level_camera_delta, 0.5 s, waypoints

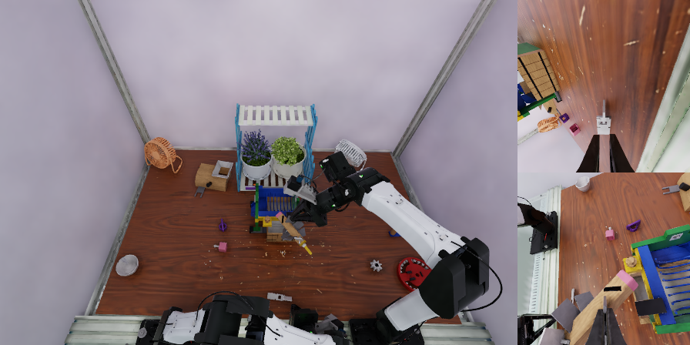R 99 657 373, -74 66 -7, 14 26 96, 3. L 101 838 169, -16 68 72, -10 71 -69, 10. Camera 882, 0 77 63, 100 0 0

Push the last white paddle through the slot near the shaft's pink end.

R500500500500500500497 L495526527500500500499
